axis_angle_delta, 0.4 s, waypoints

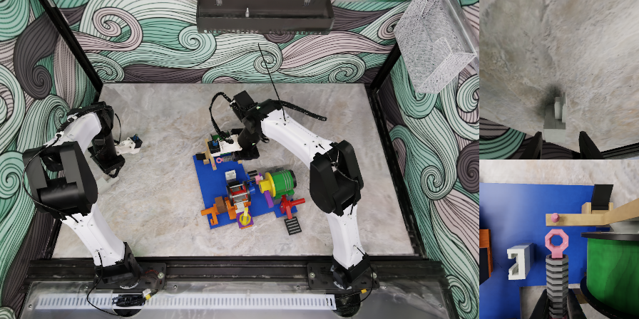R 350 8 99, -3 37 -93, 96 28 8, 17. L 312 411 68, -17 19 -97, -72 -70 -1, 36. Camera -90 0 890, 48 -1 -88, 0 -100 1

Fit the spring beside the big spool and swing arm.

right position: -0.1 -0.1 -1.7; rotation: -0.98 -0.04 -0.19 0.9; gripper: 0.1
left position: 0.0 0.0 0.0; gripper: 3.7
